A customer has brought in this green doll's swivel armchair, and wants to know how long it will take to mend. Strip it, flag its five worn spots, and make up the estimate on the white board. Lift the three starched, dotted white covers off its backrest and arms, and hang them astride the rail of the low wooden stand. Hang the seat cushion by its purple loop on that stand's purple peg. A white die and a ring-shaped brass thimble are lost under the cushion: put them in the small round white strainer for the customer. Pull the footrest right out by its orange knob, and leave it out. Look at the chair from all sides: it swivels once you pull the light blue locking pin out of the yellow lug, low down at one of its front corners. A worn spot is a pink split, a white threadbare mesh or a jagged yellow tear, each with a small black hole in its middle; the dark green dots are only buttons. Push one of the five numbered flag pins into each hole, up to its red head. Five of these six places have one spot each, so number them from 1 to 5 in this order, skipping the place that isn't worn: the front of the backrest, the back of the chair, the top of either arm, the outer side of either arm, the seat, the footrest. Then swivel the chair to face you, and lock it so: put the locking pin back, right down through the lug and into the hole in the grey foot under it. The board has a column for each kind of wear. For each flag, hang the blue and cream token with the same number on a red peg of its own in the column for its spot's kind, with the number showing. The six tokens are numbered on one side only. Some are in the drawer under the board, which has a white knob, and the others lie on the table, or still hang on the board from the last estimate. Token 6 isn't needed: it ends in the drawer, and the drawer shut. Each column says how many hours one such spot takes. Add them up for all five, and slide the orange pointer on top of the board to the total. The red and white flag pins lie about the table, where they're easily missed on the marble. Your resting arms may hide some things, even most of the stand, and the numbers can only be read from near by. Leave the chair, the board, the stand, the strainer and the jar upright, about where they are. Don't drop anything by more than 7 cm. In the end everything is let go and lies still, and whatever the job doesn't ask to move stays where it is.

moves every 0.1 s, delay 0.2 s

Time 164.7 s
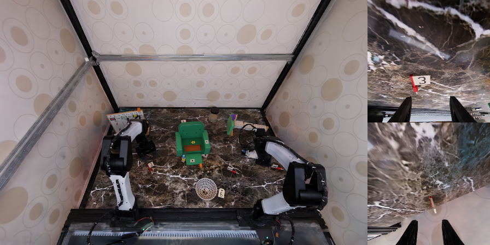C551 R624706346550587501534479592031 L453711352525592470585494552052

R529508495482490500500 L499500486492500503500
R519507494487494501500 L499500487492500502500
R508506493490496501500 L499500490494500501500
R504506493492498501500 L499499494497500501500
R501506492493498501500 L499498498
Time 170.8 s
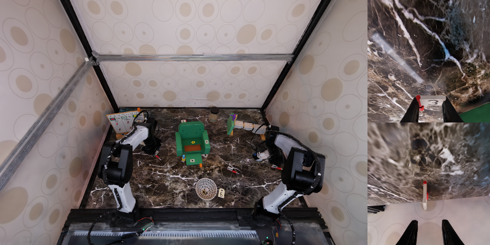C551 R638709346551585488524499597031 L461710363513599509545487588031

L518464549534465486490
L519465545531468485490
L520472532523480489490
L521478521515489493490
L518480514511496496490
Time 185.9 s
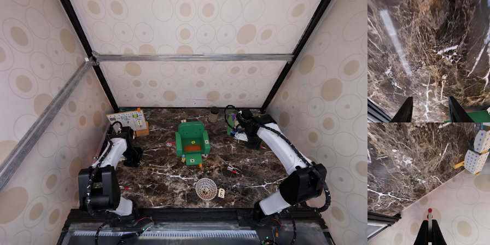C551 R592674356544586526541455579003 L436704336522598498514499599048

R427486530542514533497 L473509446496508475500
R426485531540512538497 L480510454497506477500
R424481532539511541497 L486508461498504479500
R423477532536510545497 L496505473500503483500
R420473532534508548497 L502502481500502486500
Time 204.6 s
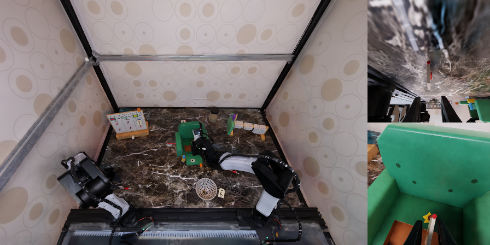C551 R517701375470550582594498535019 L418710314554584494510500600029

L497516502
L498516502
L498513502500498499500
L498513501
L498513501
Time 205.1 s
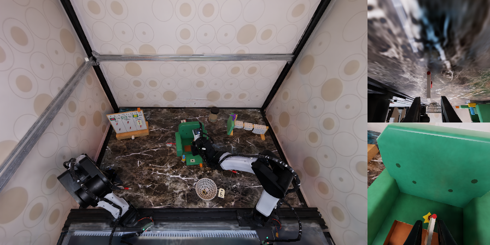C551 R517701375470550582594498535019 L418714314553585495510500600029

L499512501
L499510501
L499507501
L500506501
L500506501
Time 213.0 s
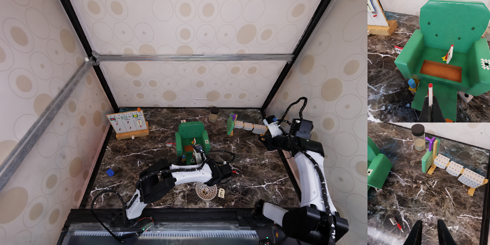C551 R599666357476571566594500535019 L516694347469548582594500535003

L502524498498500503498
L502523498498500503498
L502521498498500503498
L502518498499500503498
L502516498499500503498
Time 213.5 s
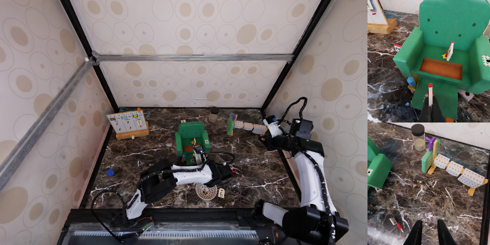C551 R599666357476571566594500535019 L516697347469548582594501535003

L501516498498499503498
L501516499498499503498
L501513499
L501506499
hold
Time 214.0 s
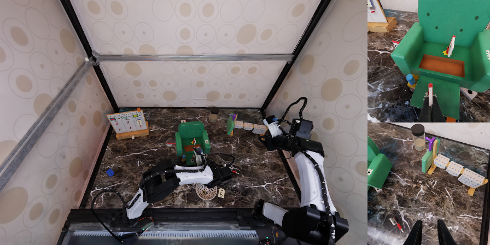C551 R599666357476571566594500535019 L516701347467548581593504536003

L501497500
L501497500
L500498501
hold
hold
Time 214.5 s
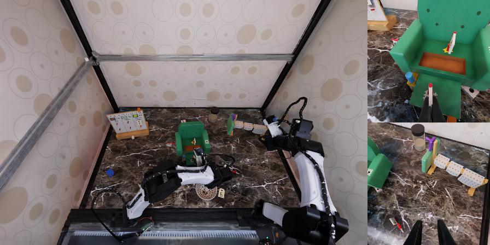C551 R599666357476571566594500535019 L516701346467549581593503536003

hold
L500500500
L500500500
L500501500
L500502500
L500502500
L500503500
L500504500
L500504500
L500505500
L500505500
L500506500
L500507500
L500508500
L500509500
L500509500
L499509500
L499508499
L499508499
L499508499
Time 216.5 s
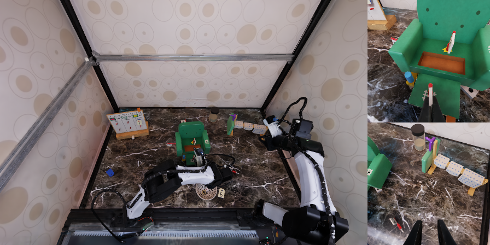C551 R599666357476571566594500535019 L516702346467549581593503536003

L499508499
L499507500
L499504500
L500503500
hold
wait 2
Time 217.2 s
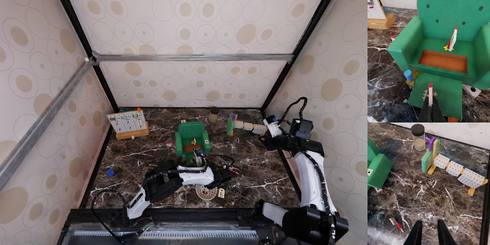C551 R599666357476571566594500535019 L516703346467549581593504536003

hold
L500501500
L500503500
L500504500
L500506500
L500506500
L500506500
L500505500
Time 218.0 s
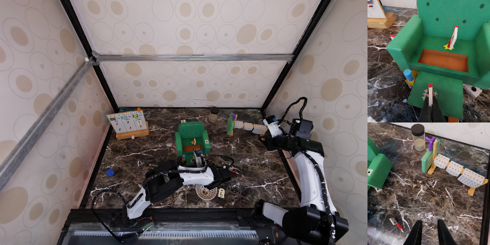C551 R599666357476571566594500535019 L516705346467549581593503536003

L500504500
L500503500
L500503500
L500503500
L500503500
L500503500
L501503500
L501503499
L500503499
L500503499
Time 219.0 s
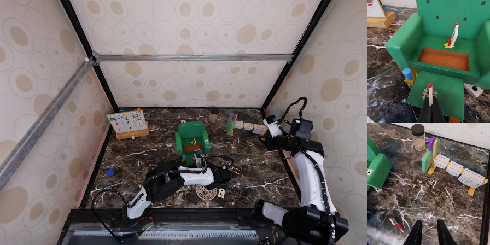C551 R599666357476571566594500535019 L516705347467548581593503536003

L500503499
L500503499
L500503499
L500503499
L500502499
L500502499
L500502499499500500518
L500502499500500500518
L500500500500500500513
L500491502503500500500
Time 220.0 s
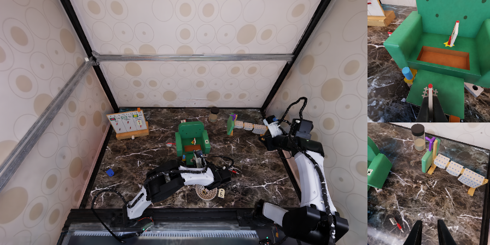C551 R599666357476571566594500535019 L516708346467551580593504536020

L501486503504500499500
L501486503504500499500
L501486503504500499500
L501486503504500499500
L501487502504500499500
L501489502503500499500
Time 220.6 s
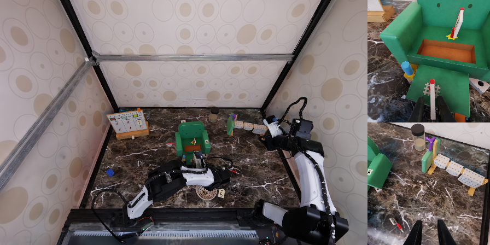C551 R599666357476571566594500535019 L516709346466550580593505536020

L501491501
L501494501
L501498500
hold
hold
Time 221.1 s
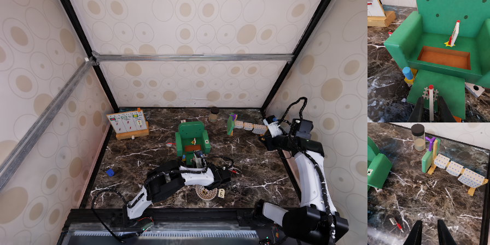C551 R599666357476571566594500535019 L516706346467548581593503536020

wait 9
R498511491492499497508 L497498494499499501500
R496522482485497495508 L493494488498498503500
R490536471474493490505 L498486476497498503500
R483543464467488486500 L502479467496498503500
R480545463465485482500 L493474474490497502500
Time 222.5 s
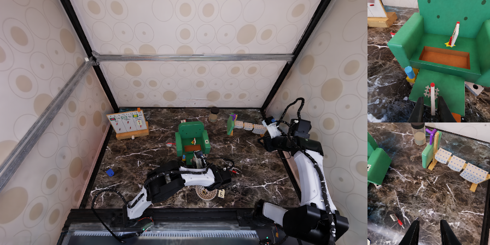C551 R598672354477578558593501536027 L516704344466548581593504536020

R481543463466483479500 L478475484484495503500
R483541465469482476500 L459478505479494500500
R485539467471481475500 L451475521478493495500
R485537472473479473500 L445481529479495492500
R485538474474479472500 L447491530479499491500
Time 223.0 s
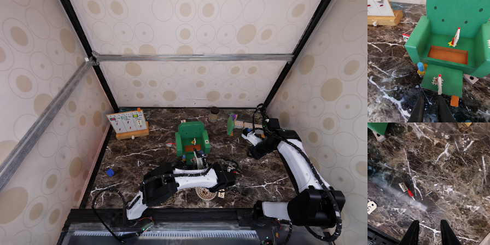C551 R587688344488598516581500558027 L511692341464559572591505541020

R484537480476478472500 L451505531482503490500
R485534486479478472500 L456512533485507488500
R488526493483481476500 L457517535490510487500
R489518500487483480500 L460519538494512486500
R493509502492488486500 L462518540500514486500
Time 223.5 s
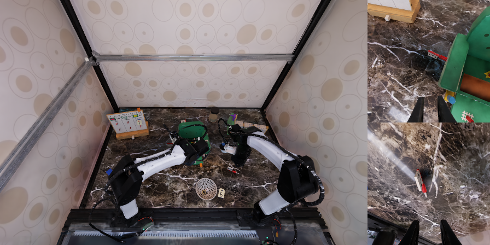C551 R576705339518598488558500582027 L484689354468576556588503547020

R496504500494492489500 L463517543505516487500
R501499496495495492500 L463514545510517489500
R503496494496497494500 L462510547515518491500
R506494493496498495500 L462506548519518495500
R506494492496499496500 L461503547522518497500
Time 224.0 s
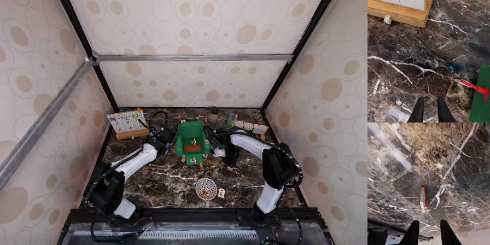C551 R571709342528595486549498587027 L459698366479580556590493543020

R507494492496499495500 L463499546525517501500
R507494492496498495500 L463496545526516504500
R505497494495497494500 L465497542525515507500
R501501497495495493500 L465501539523513509500
R498505499495495494500 L471503531520511509500
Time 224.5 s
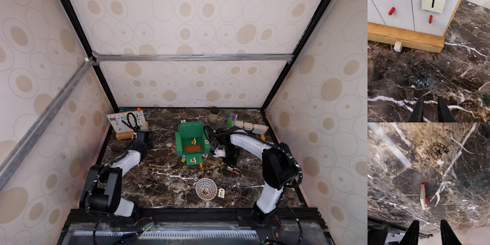C551 R572708341531594485548498588027 L438705376484569570594488533020

R497506500496495495500 L476501526517509509500
R498503499497497497500 L484497522516508508500
R500501499498498498500 L487495519514507507500
L489496515512506506500
R501500498 L490496514511505505500
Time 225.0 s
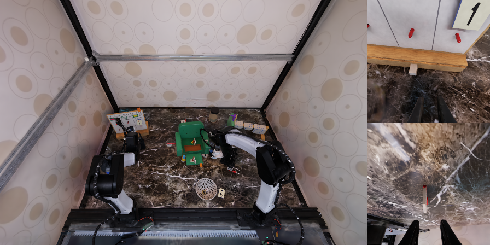C551 R571709341536592483544499590027 L426711383482560578596493527020

R501500498 L490497513511505505500
R501500498 L491498512510505506500
R501501498 L491498510510505506500
L491498510509505506500
L492499508508505505500
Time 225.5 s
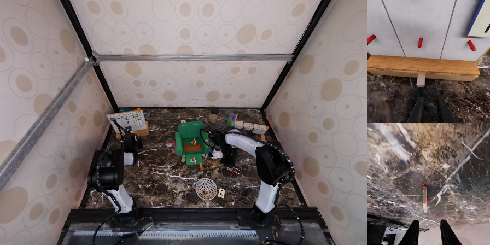C551 R571709341537591482544499590027 L421712386479554582597497526020

L494500507507504504500
L497499505506504503500
L499500504505504502500
L500498503505504501500
L500498503505503501500
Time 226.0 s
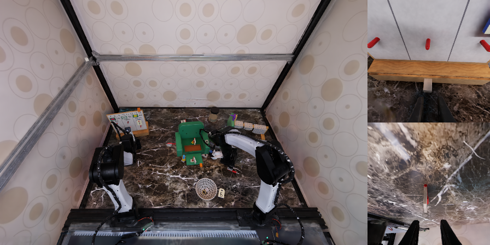C551 R571709341537591482544500590027 L419714387478552583597500525020

L501498503505503501500
L501498503505503501500
L501498502504503501500
L501498502504503501500
L501498502504503501500
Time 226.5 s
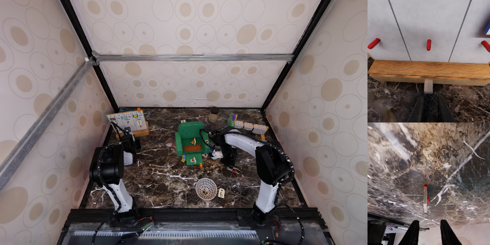C551 R571709341537591482544500590027 L418714387478551583597500525020

L501497502504503501500
L501495503503502501500
L500494503
L500496502
L500497501
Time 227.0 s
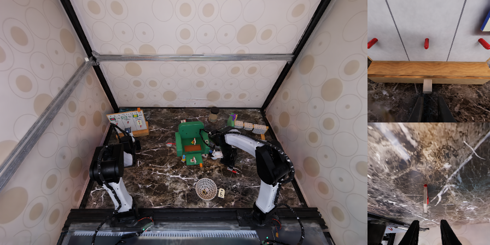C551 R571709341537591482544500590027 L419714387480549585597500522020

L499498501
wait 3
R499506499
R498512498
R497516498
R495517500
R494514503502502502500
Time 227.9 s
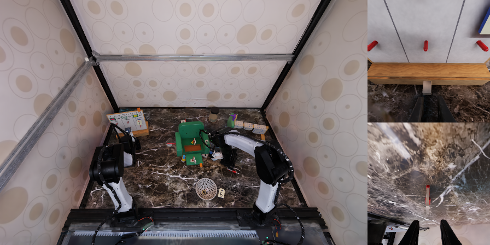C551 R572712339539590480543501590027 L419714388480548585598500522020

R494512504503502502500
R495511505503502503500
R496510504503502502500
R496510504502502502500
R496511504502502502500
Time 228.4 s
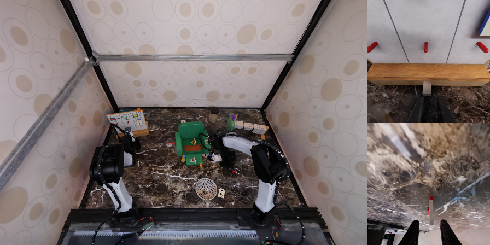C551 R571716339539590480542501591027 L419714388480548585598500522020

R496509503502502502500
R496506503502502502500
R496504504502502502500
R496503503502502502500
R496502503502502502500
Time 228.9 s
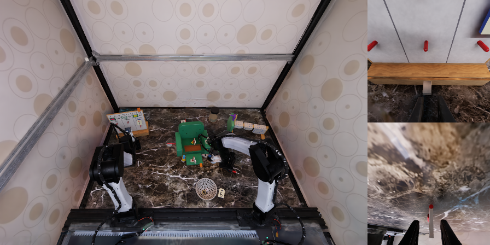C551 R571718339539590480542501591027 L419714388480549585598500522020

R496502503502502502500
R497502503502502502500
R497501502
R498501501
hold
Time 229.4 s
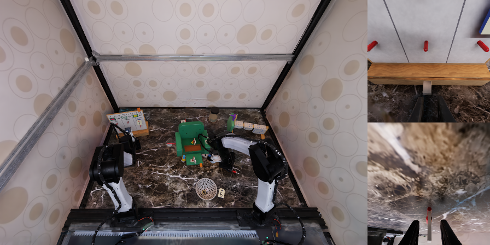C551 R571718340538591482543500590027 L419714388480549585598500522020

hold
hold
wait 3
R501499499500500500472
R501499499500500500472
R501499500500500500489
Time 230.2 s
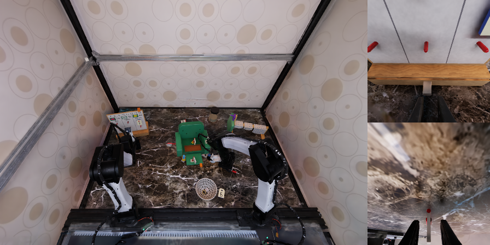C551 R570719340538591482544500590011 L419714388480548585598500522020

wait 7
R501492496498500500497
R502485492496501499497
R499466489500504504497
R496448488505507510497
R491437489515511521497
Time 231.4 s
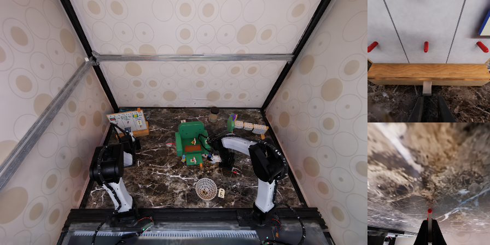C551 R571717338538590479544502590003 L419714388480548585598500522020

R487436489522514529497
R483444496524515534497
R479453505524514536497
R468460526526512538497
R461463540528510539497
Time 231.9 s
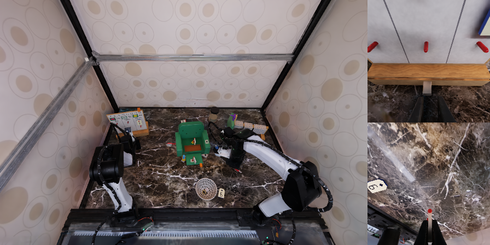C551 R568693334503600503557496582003 L419714388480548585598500522020

R455463552530508540497
R453461560532506541497
R454459560532503540497
R456456559532501538497
R459454555532499535497
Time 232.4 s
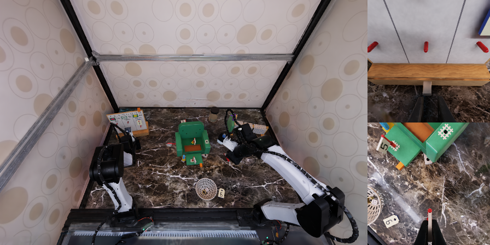C551 R556685346464587533568500574003 L419714388480548585598500522020

R462453552531497533497
R467455547530497530497
R471456543528496527497
R475461537524496522497
R478466533521496518497
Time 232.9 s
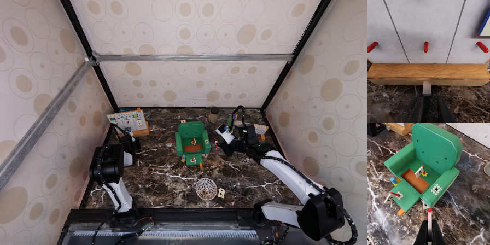C551 R545680360439560552567503574003 L419714388480548585598500522020

R482469528519496515497
R484472525518497514497
R488480522516498512497
R490488520514498510497
R494495515510499507497
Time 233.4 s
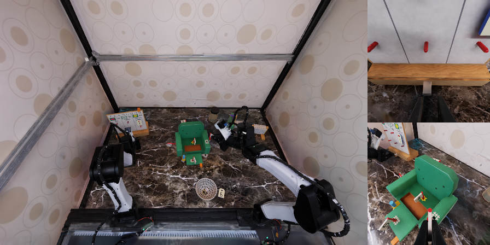C551 R539677368430543557564502577003 L419714388480548585598500522020

R496497512508500505497
R498494509507500504497
R498492508506500503497
R498489508506500503497
R498489508506500503497
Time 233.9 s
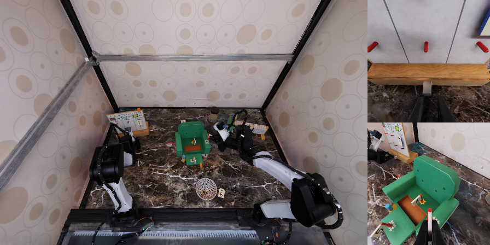C551 R538681369429541557563502577003 L419714388480548585598500522020

R498488508506500503497
R498488508506500503497
R498488508506500503497
R498489508506500503497
R498489508506500503497
R498490506505500503497
R499492504503500502497
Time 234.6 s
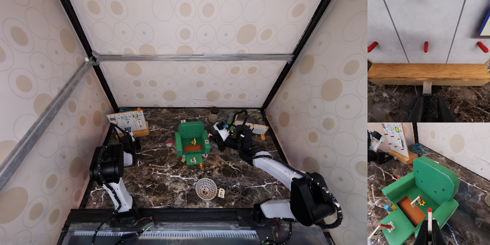C551 R538680370428538558563501577003 L419714388480548585598500522020

R499495502
R500498501
hold
hold
hold
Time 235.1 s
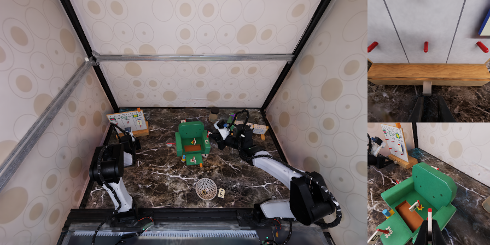C551 R537678371428535559563500577003 L419714388480548585598500522020

R500503501
R500507501
R501510501
R501513500499500500497
R501514499
R501514499498500499497
R501511499
R501511499
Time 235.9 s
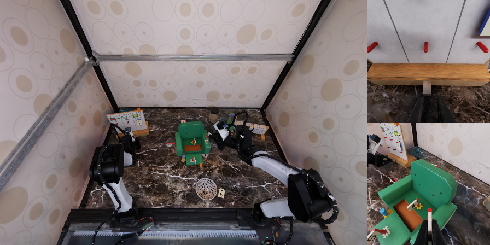C551 R538682372428536559563501577003 L419714388480548585598500522020

R501513498498500499497
R501513498
R501510498
R501507498
R501506497
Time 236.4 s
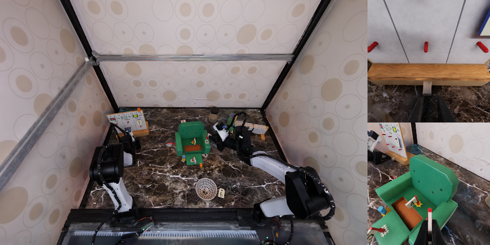C551 R538684372428537559564501577003 L419714388480548585598500522020

R501506497
R501506497
R501505497
R501504498
R500503499
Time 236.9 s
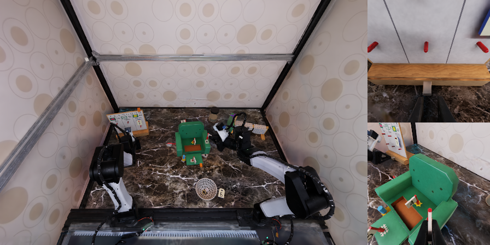C551 R538685372428537559564501577003 L419714388480548585598500522020

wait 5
R500501500
R500502500
R500502500
R500502500
hold
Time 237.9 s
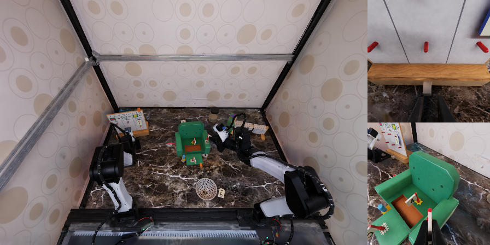C551 R538686372428538558564502577003 L419714388480548585598500522020

R500501500
hold
R500502500
hold
R500502500
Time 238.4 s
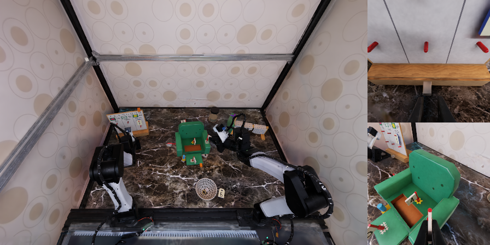C551 R538687372428538558564502577003 L419714388480548585598500522020

hold
R500502500
R500502501
R500502501
hold
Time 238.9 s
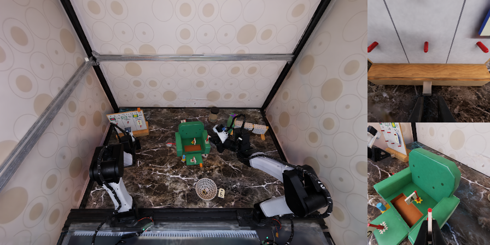C551 R538688371428538558564502577003 L419714388480548585598500522020

hold
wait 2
R500501500
R500503500
R500505500
R500506500
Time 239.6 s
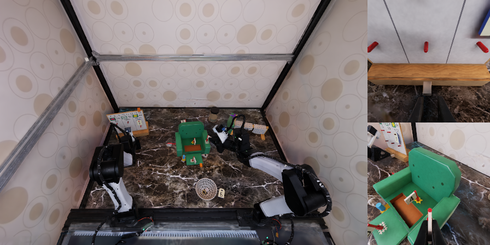C551 R538689372428538558564502577003 L419714388480548585598500522020

R500505500
R500503501
R500502501
R500502500
R500502500
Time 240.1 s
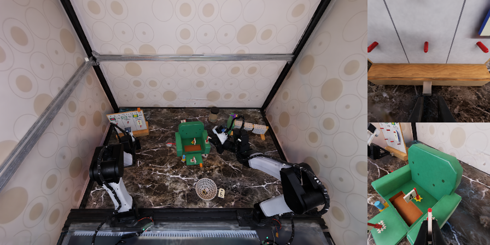C551 R538691372428538558564502577003 L419714388480548585598500522020

R500502500
R500503500
R500502500
R500502500
R500502500
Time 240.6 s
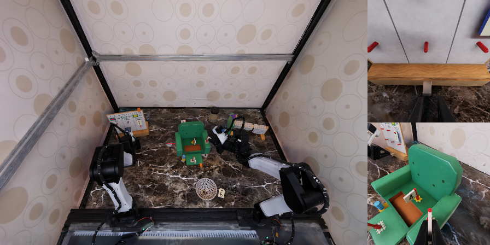C551 R538691372428537558563502577003 L419714388480548585598500522020

R500502500
R500502500
R500502500
R500502500
R500502500
R500502500
R500502500
R500502500
R500502500
R501502500
R501502500
R500502500
R500502500
R500502500499500500517
R501502500499500500517
R501501500499500500514
R500495499
R500492500
R500492500
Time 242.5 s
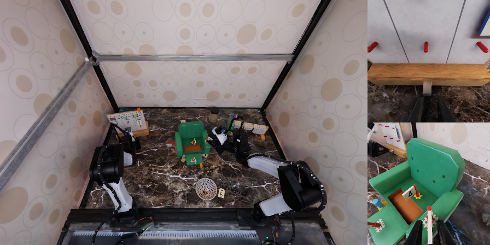C551 R538693371428540557563503577019 L419714388480548585598500522020

R500492500
R500492500
R500493500
R500495500
R500498500
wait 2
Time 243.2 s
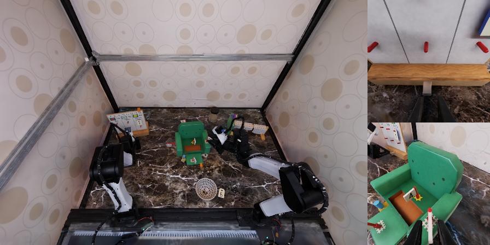C551 R538692371428538558563502577019 L419714388480548585598500522020

R503500494499498499540 L501500500501500500520
R506501487497497498540 L500500500501500500520
R518496476495497498529 L501497501502500500511
R527493467493497497509 L501496502502500500500
R532503453490497492505 L499499506504501500500
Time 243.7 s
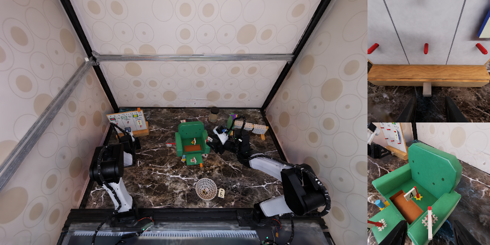C551 R540689370428539558563502577062 L418713388480547586598500522040

R531516442487496487500 L498501510506502500500
R526535431482494482500 L496507512506501500500
R524547427479493479500 L495516512504501500500
R523551424477492477500 L496519510
R525552423477492475500 L497518509
